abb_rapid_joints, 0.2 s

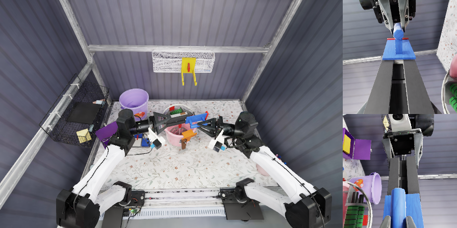R joints 20 57 45 10 -59 -89, 229 -73 353, 21 98 -2, 5 1 100, 16. L joints -19 60 49 9 56 98, 251 76 361, 27 -96 -2, 9 5 -100, 56. Camera -141 71 878, 64 -2 -76, -2 -100 1
T_ROB_R: MoveAbsJ [19.8,57.4,45.0,9.7,-59.3,-89.4], vmax, fine, tool0;
T_ROB_R: g_MoveTo 16.3;
T_ROB_L: MoveAbsJ [-18.8,60.3,48.7,9.3,56.3,98.0], vmax, fine, tool0;
T_ROB_L: g_MoveTo 55.6;

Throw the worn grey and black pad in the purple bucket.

T_ROB_R: MoveAbsJ [18.3,57.0,44.9,7.3,-62.2,-89.7], vmax, fine, tool0;
T_ROB_R: g_MoveTo 0.0;
T_ROB_L: MoveAbsJ [-15.6,57.8,46.7,7.8,60.1,98.7], vmax, fine, tool0;
T_ROB_L: g_MoveTo 14.6;
